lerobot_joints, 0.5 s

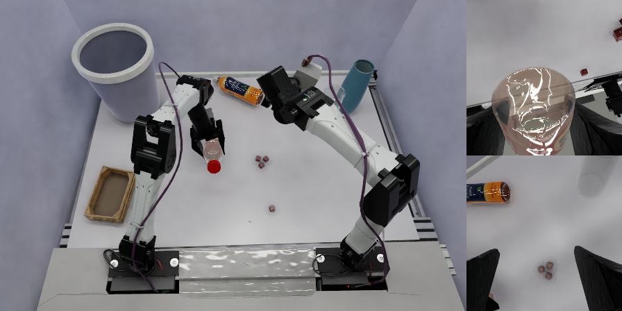R joints 38 98 98 -52 44 55, 392 -124 262, 77 -29 -57, -45 -87 -17, 85. L joints -20 137 120 -85 23 -27, 337 100 83, -31 -30 -90, 20 -95 25, 60. Camera -171 49 956, 50 -1 -87, -2 -100 0
{"right_j1.pos": 37.9, "right_j2.pos": 97.8, "right_j3.pos": 98.4, "right_j4.pos": -52.5, "right_j5.pos": 44.0, "right_j6.pos": 54.9, "right_grip.pos": 99, "left_j1.pos": -19.9, "left_j2.pos": 137.2, "left_j3.pos": 120.0, "left_j4.pos": -85.0, "left_j5.pos": 22.8, "left_j6.pos": -26.7, "left_grip.pos": 69}

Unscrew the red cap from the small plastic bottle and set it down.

{"right_j1.pos": 47.7, "right_j2.pos": 98.5, "right_j3.pos": 109.3, "right_j4.pos": -71.8, "right_j5.pos": 9.8, "right_j6.pos": 73.8, "right_grip.pos": 100, "left_j1.pos": -17.4, "left_j2.pos": 137.2, "left_j3.pos": 112.2, "left_j4.pos": -89.7, "left_j5.pos": 41.2, "left_j6.pos": -45.0, "left_grip.pos": 65}
